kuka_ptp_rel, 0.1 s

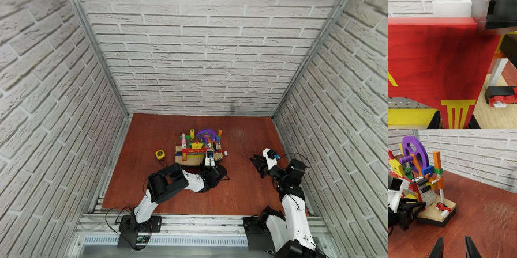R joints -22 44 24 -5 -60 -23, 266 -257 210, 75 62 -22, 64 -77 0, 25. L joints -63 120 60 29 -62 -28, 340 -35 84, 97 4 -26, 4 -100 0, 26. Camera -107 56 915, 62 -1 -79, 1 -100 2

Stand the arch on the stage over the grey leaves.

R: GRIP(24.9)
L: PTP_REL {A1 0.16, A2 -0.10, A3 0.02, A4 -0.35, A5 0.17, A6 -0.28}
L: GRIP(36.8)
